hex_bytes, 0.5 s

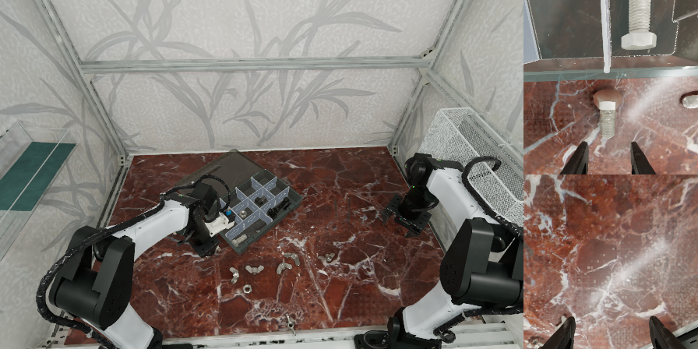R 385 696 415, -3 100 1, 74 3 -67, 59. L -164 765 387, 10 99 9, 66 -1 -75, 32. Camera 816, 0 74 67, 100 0 0

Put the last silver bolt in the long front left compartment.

8118127EF8097F880C5AD800800800800800800A9C
